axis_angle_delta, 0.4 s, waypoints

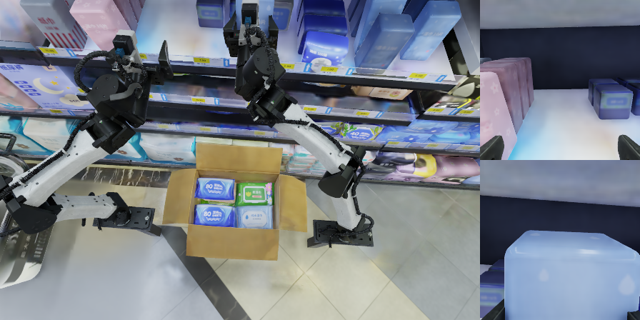R 407 -21 540, 97 -1 23, -2 -100 7, 76. L 339 237 499, 98 0 18, 0 -100 -2, 93. Camera -149 -21 966, 39 1 -92, 7 -100 2

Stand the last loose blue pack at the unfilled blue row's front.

right position: -4.2 -4.5 4.4; rotation: 0.56 -0.79 0.25 5.7; gripper: 6.6
left gripper: 9.4
